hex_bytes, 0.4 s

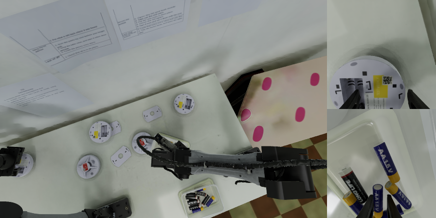R 39 721 3, -6 98 18, 67 -9 74, 21. L -646 704 -36, -23 97 1, 6 1 100, 71. Camera 746, -1 96 27, 100 1 0

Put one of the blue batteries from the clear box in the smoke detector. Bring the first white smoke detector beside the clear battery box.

8137F07FE800800800CF2800800800800800800475
